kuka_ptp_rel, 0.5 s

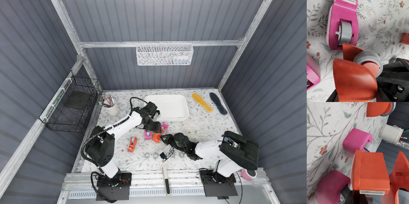R joints 56 91 24 41 6 -103, 228 10 78, 57 69 -46, 9 50 86, 9. L joints -36 95 73 -51 22 -15, 251 42 125, -3 -46 -89, -41 -81 43, 47. Camera -121 66 886, 63 0 -77, -2 -100 -1

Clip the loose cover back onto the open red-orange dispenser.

R: GRIP(0.0)
L: PTP_REL {A1 -0.66, A2 0.66, A3 -0.44, A4 1.23, A5 -0.45, A6 0.01}
L: GRIP(1.6)
